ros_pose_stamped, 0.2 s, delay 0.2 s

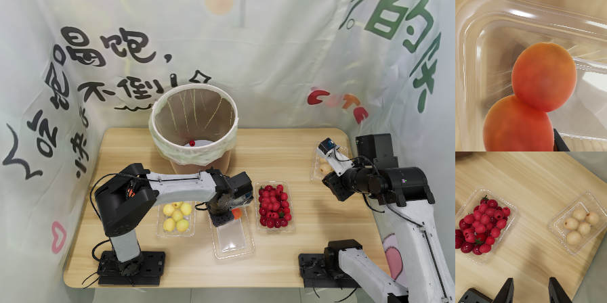R 189 -267 244, 47 18 -86, 56 -82 14, 34. L 147 43 29, 0 -1 -100, -91 -40 0, 35. Camera -152 21 898, 54 0 -84, 1 -100 1
right_pose: {position: {x: 0.1887, y: -0.2671, z: 0.2443}, orientation: {x: -0.917, y: -0.301, z: -0.262, w: 0.011}}
right_gripper: {position: 0.0338}
left_pose: {position: {x: 0.1472, y: 0.0432, z: 0.0286}, orientation: {x: 0.838, y: -0.546, z: 0.002, w: 0.004}}
left_gripper: {position: 0.0347}

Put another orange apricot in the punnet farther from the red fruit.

right_pose: {position: {x: 0.1887, y: -0.2672, z: 0.2445}, orientation: {x: -0.917, y: -0.300, z: -0.262, w: 0.011}}
right_gripper: {position: 0.0344}
left_pose: {position: {x: 0.1434, y: 0.0502, z: 0.0755}, orientation: {x: 0.841, y: -0.541, z: -0.008, w: -0.001}}
left_gripper: {position: 0.0300}
